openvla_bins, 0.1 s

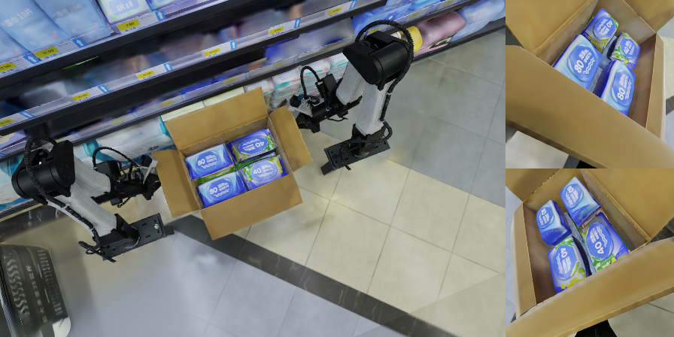R 153 -156 1061, -74 33 58, 6 -83 55, 0. L -319 40 1038, 72 -21 66, 66 50 -56, 0. Camera 1251, 0 -18 -98

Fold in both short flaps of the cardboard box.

116 134 127 131 135 126 0 142 122 127 126 120 130 0
